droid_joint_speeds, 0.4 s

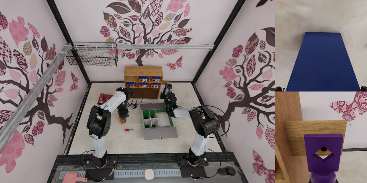R joints 21 107 51 49 25 3, 501 -185 174, 99 -6 -12, -6 -100 0, 20. L joints -25 111 92 -78 -8 45, 312 187 103, -6 20 -98, -94 -34 -1, 92. Camera -112 77 890, 64 -2 -77, -2 -100 1

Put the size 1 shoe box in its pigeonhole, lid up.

[0.00, 0.00, 0.00, 0.00, 0.00, 0.00, 0.84, 0.00, 0.01, 0.01, 0.00, 0.00, 0.00, 0.17]
